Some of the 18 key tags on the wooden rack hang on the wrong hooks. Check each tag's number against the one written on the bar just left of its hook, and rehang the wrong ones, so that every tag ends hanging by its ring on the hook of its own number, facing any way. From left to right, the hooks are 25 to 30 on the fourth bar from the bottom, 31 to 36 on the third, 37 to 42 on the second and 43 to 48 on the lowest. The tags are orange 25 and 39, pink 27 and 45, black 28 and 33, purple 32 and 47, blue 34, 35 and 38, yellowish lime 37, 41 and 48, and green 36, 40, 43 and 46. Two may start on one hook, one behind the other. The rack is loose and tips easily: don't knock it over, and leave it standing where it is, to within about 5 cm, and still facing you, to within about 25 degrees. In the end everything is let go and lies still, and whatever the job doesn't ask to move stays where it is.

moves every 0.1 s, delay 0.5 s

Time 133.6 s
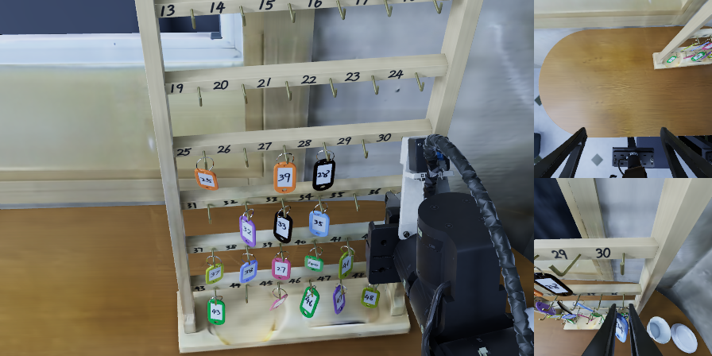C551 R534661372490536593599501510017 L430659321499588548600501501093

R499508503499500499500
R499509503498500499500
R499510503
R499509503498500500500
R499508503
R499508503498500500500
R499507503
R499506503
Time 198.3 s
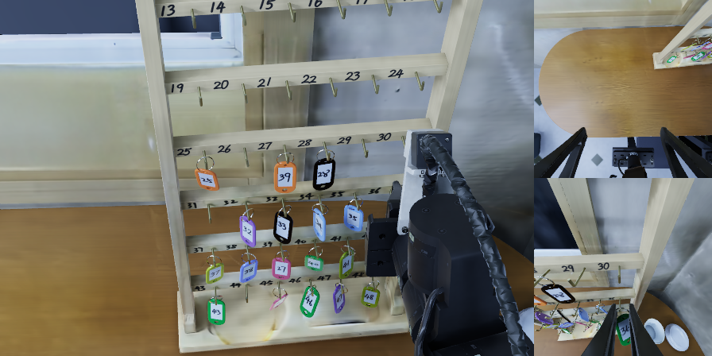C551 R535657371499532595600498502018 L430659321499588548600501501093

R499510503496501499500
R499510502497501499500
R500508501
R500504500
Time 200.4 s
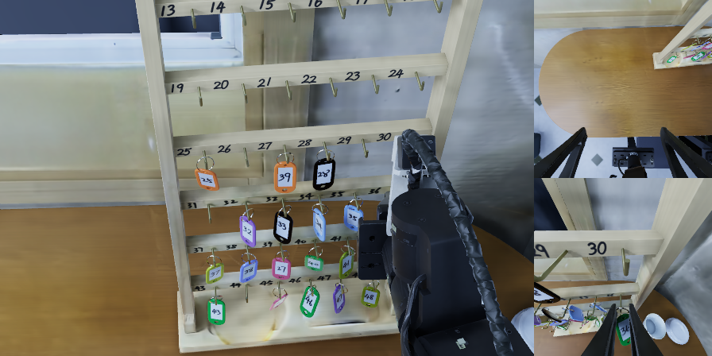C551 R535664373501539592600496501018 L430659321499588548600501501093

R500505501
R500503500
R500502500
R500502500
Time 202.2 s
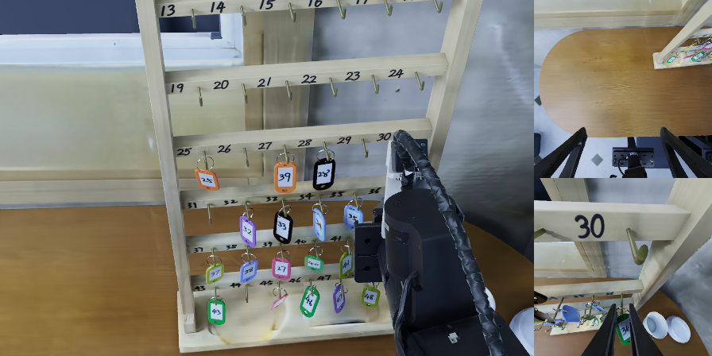C551 R534668374501542591600495501018 L430659321499588548600501501093

hold
hold
R500500500500500500514
R500500499500500500514
R500500500500500500509
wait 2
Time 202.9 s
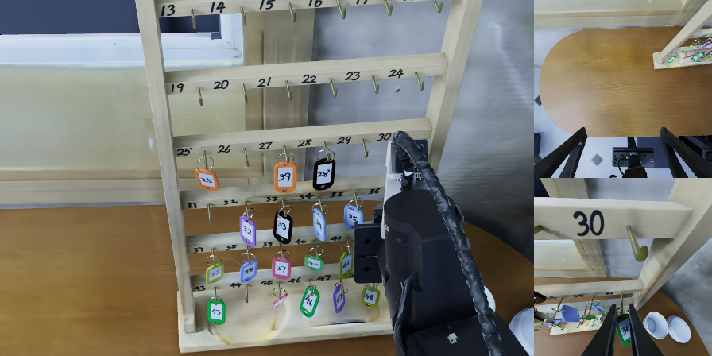C551 R534668374501541591600495501018 L430659321499588548600501501093

hold
R500499494
R500499489
R500499483
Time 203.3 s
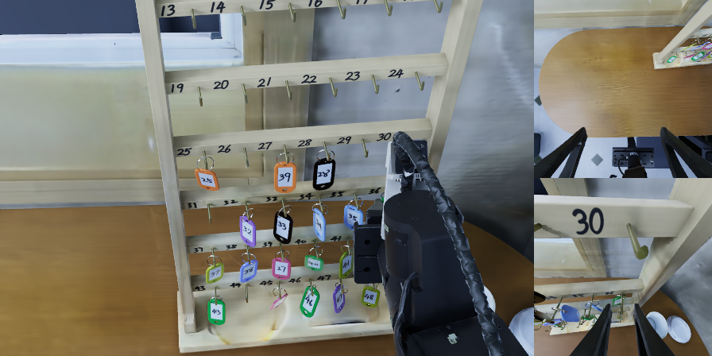C551 R534668374501542591600495501030 L430659321499588548600501501093

R501492479
R497484478509499502500
R492477479516499503500
R485472483522498504500
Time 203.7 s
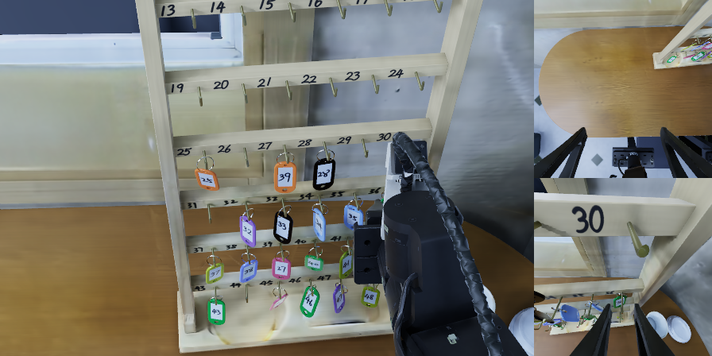C551 R534669374501542591600494502030 L430659321499588548600501501093

R480465489527498504500
R479458493530498505500
R479454494531498505500
R480450495532499505500
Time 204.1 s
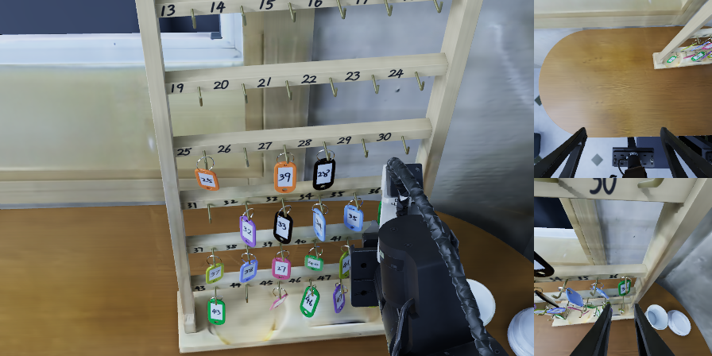C551 R533671368500541591600494503030 L430659321499588548600501501093

R480450495533499505500
R480454496532499505500
R480462497530499505500
R480463497530499504500
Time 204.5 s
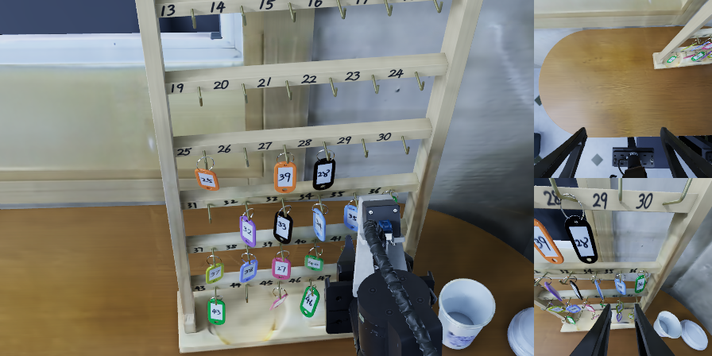C551 R525670365495524597600496506030 L430659321499588548600501501093

R480461496530498505500
R481462496524499504500
R483463496518500503500
R488464498513501502500
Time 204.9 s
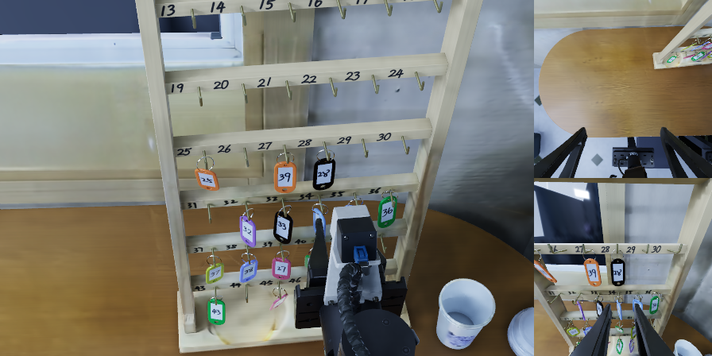C551 R517660364491496600600498509030 L430659321499588548600501501093

R492468501509501502500
R496479504506501500500
R497488504503501499500
R497493504
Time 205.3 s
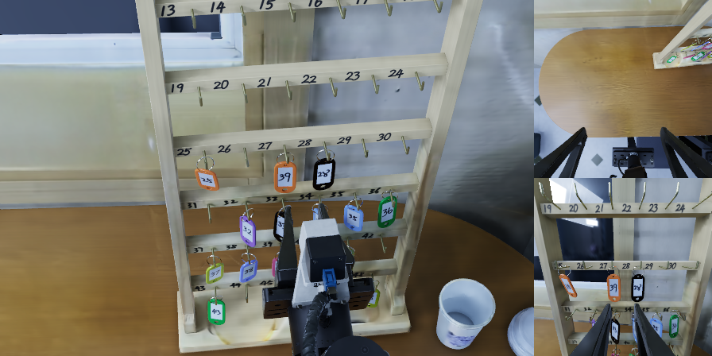C551 R509656365489475596599499511030 L430659321499588548600501501093

R498493502
R498491502
R499491502
R498491502
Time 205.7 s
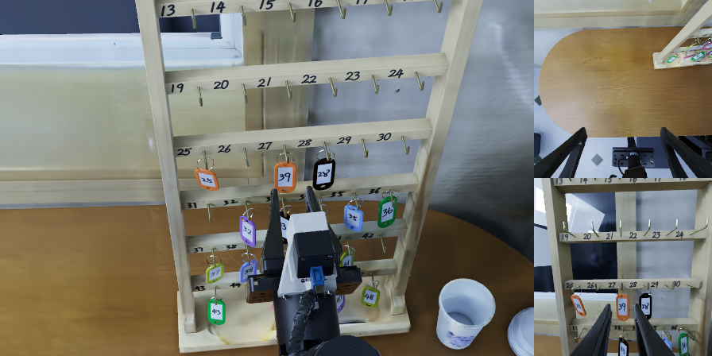C551 R507649365490466594599500511030 L430659321499588548600501501093

R498493501
R499498501
R499501501
R499502501
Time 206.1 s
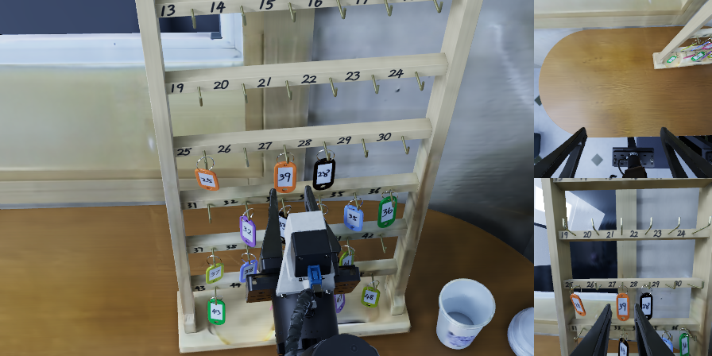C551 R506649365490466594599500511030 L430659321499588548600501501093

R499502501
R499502501
R500502501
hold
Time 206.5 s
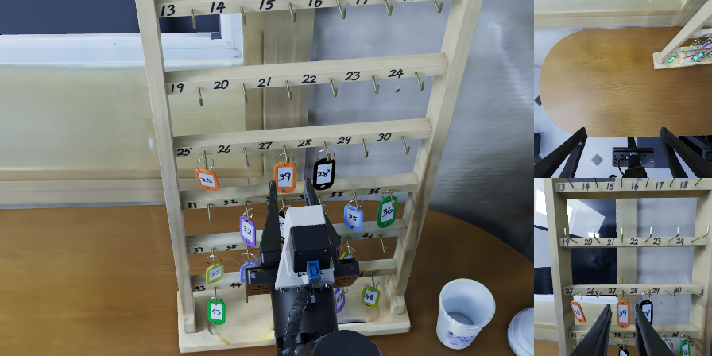C551 R506647365490464593599500510030 L430659321499588548600501501093

hold
hold
hold
R501498504
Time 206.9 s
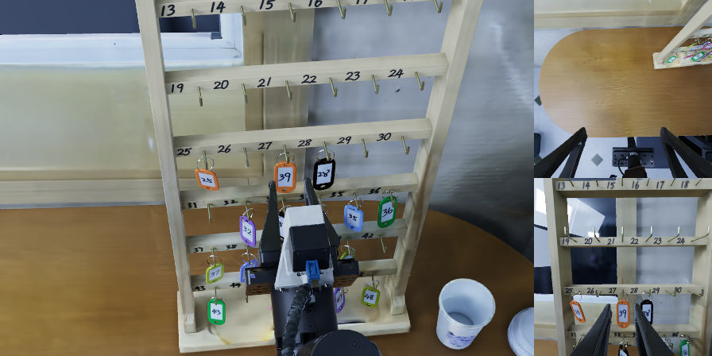C551 R506647365490465593599499510030 L430659321499588548600501501093

R502496508499501500500
R502497512
R500498514
R501502515
R500503516
R499502513
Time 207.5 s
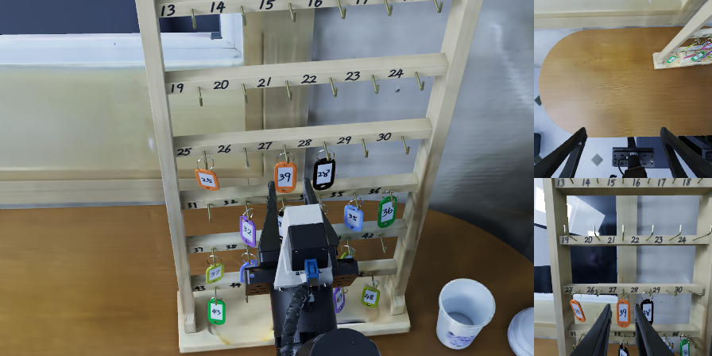C551 R506647366490465593599499510030 L430659321499588548600501501093

R499499511
R499499507
R499498506
R499499504
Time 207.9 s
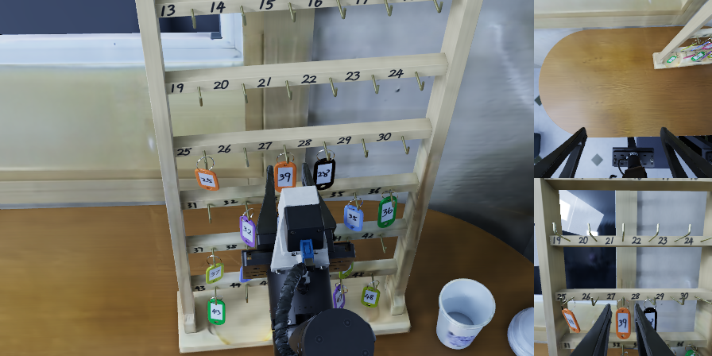C551 R506646370491466594600498509030 L430659321499588548600501501093

R499499503
R500499502500498501495
R501499501500498501495
R501499501500498501494
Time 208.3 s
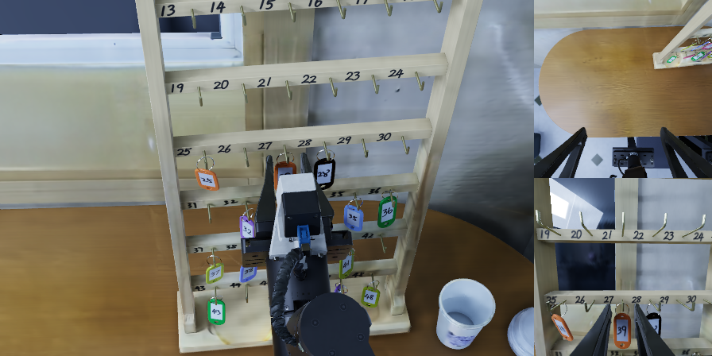C551 R505647373492466594600498508030 L430659321499588548600501501093

R501498501501498502494
R500498500501499501494
R500498500501499501494
R500498499501499501494
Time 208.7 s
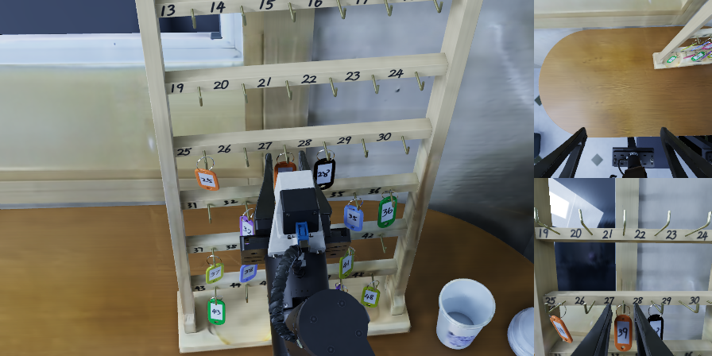C551 R505647373491467594600498509028 L430659321499588548600501501093

R500498499501500501494
R501499499501500501494
R501499500500500500495
R501499500500500500507
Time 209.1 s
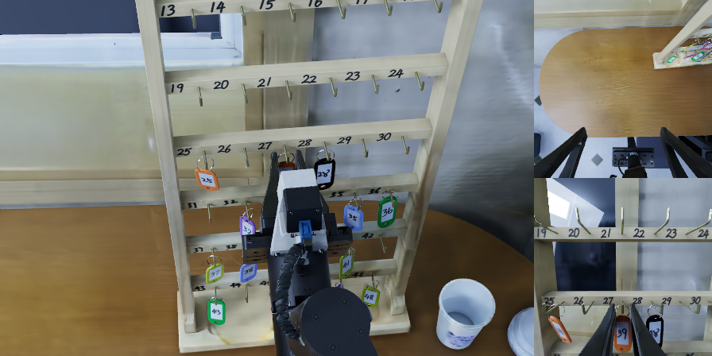C551 R505647374490467594600498510020 L430659321499588548600501501093

R499498498496500500500
R497496497492500499500
R498496496485500498500
R501496495479501497500
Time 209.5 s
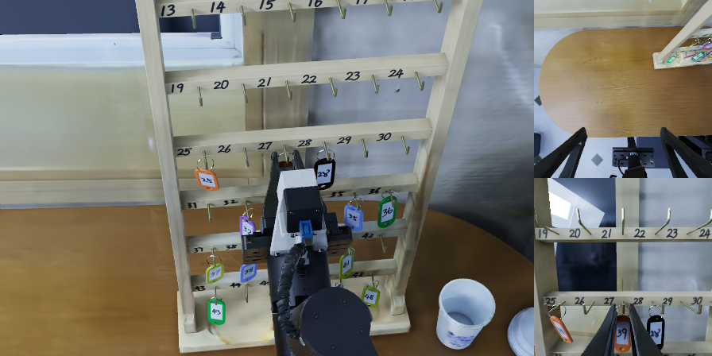C551 R505647374490466594599499510018 L430659321499588548600501501093

R501496493476500497500
R501499493474501496500
R502505493472501495500
R503505492472501496500
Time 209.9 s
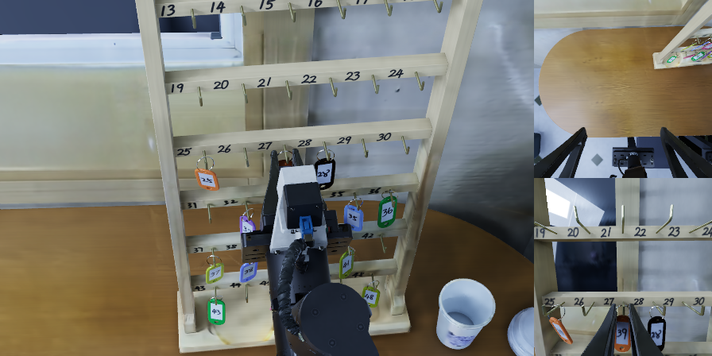C551 R505647374489470595599499511018 L430659321499588548600501501093

R506505491472502496500
R508504490472502496500
R508504490476502496500
R507503492480502497500
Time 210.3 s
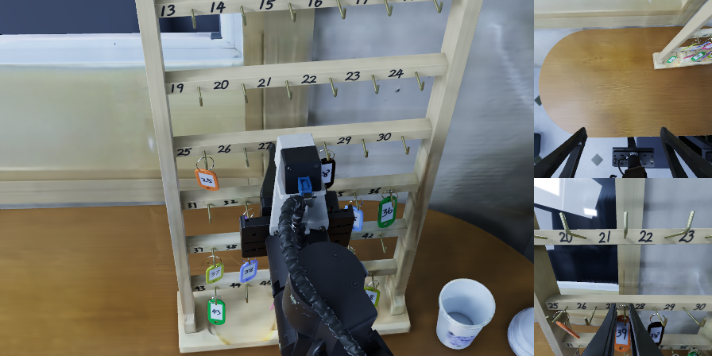C551 R504645374488490599599499512018 L430659321499588548600501501093

R505502494487502498500
R504502495492502499500
R504501495496501499500
R504501496
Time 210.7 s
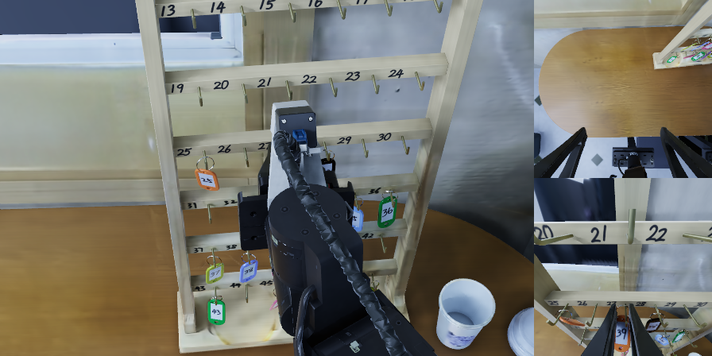C551 R504645374488517598599499512018 L430659321499588548600501501093

R503501497
R503500497
R503498498
R503497498
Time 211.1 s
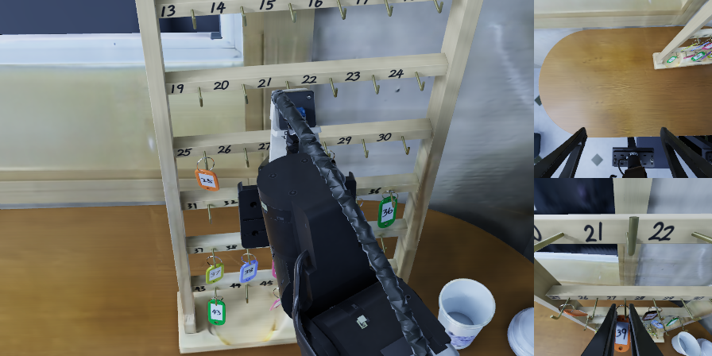C551 R505645372489530595599500512018 L430659321499588548600501501093

R502496499
R502496499
R502495499
R502495499
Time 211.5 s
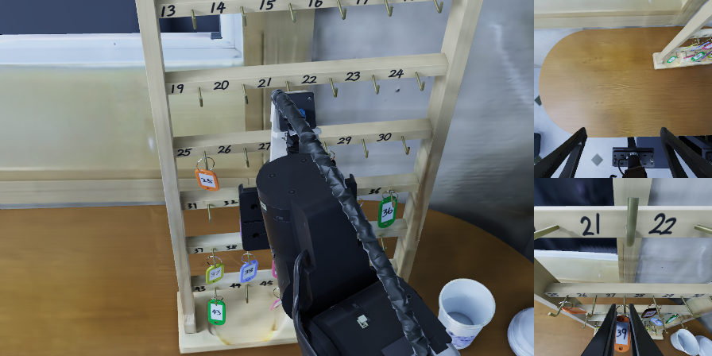C551 R505646372489532594599499512018 L430659321499588548600501501093

R502495499
R500497498
R497499496
R498498495
R499497495
R499496495501499501500
R499495496
R498495496501499501500
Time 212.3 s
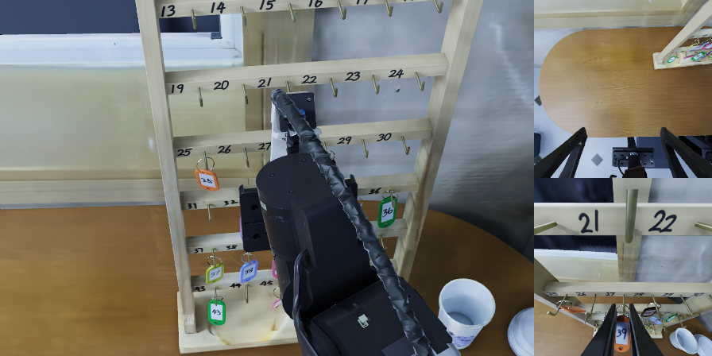C551 R505646372490532594599499512018 L430659321499588548600501501093

R498495497
R498492497502499501500
R498490497
R498488497503499502500
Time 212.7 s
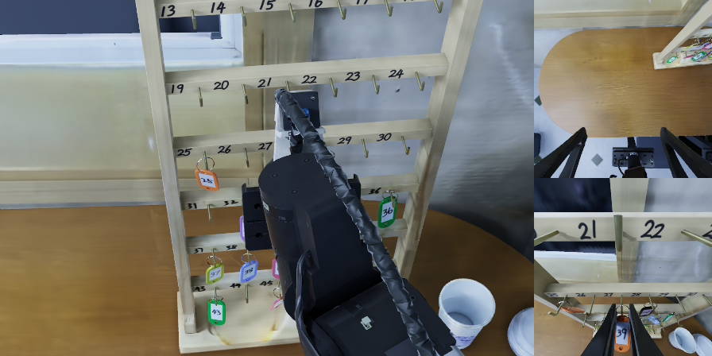C551 R506645371490531594599499511018 L430659321499588548600501501093

R498486497503499502500
R498486496504499502500
R498486497504499502500
R499487496503499502500
R499486495503499502500
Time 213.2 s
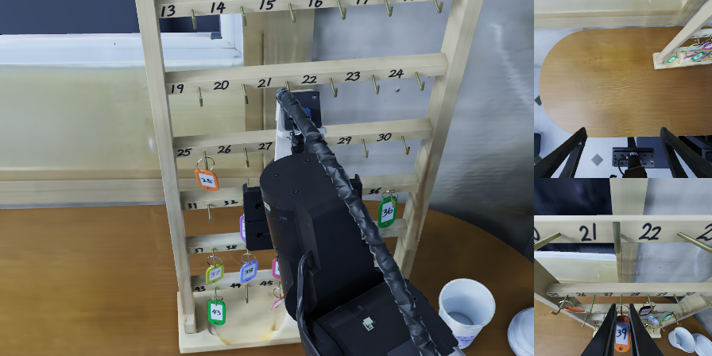C551 R506644371490531595599499511018 L430659321499588548600501501093

R501487493503499502500
R502488490503499502500
R500492486501499501500
R496497484
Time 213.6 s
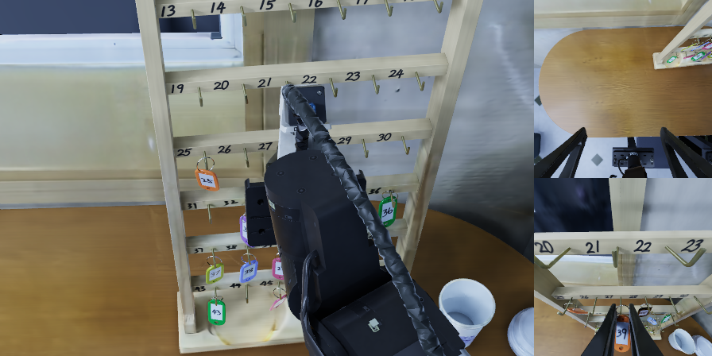C551 R506641371490529595599500511018 L430659321499588548600501501093

R486505486496499499500
R479512489493499498500
R479513493492500497500
R482515501493501497500
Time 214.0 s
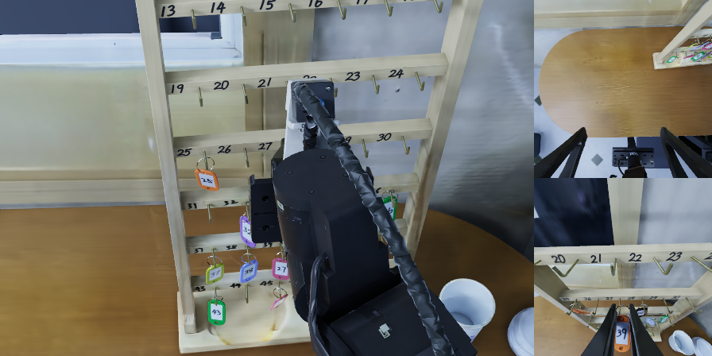C551 R508637369489526596599502511018 L430659321499588548600501501093

R485522506492501496500
R486526509492501496500
R486525509493501496500
R486522508494500497500
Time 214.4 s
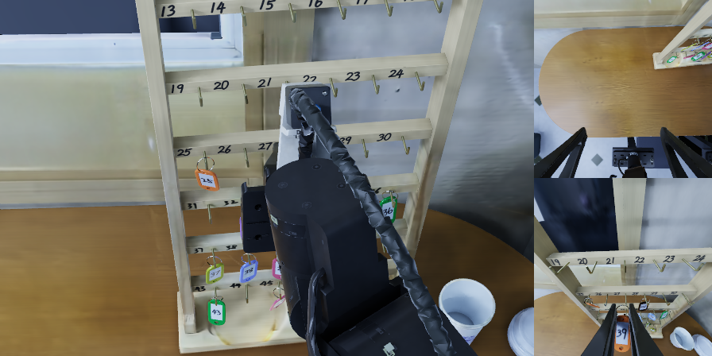C551 R505633364488525596599503512018 L430659321499588548600501501093

R486520507496500498500
R487519507496499498500
R489518506497499498500
R490516506497499498500
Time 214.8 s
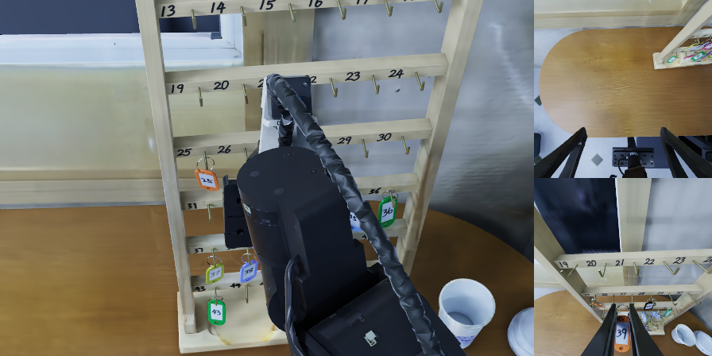C551 R502633365489529595599503511018 L430659321499588548600501501093

R490514504497499498500
R490514504497499498500
R491515504497499498500
R491516504497499498500
